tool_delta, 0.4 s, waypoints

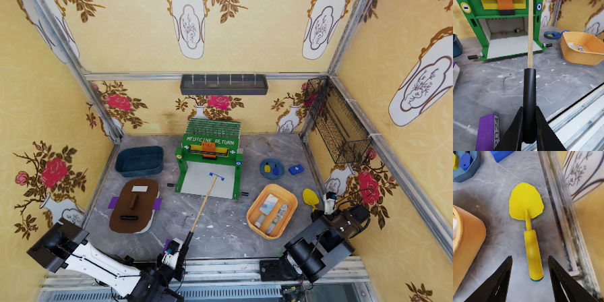R 413 842 330, 1 84 55, 98 10 -16, 55. L -155 807 191, 41 41 82, 89 0 -45, 18. Camera 895, 1 77 64, 100 -1 0

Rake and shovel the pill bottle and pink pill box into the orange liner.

R534502490502516480501 L508502499499504498482
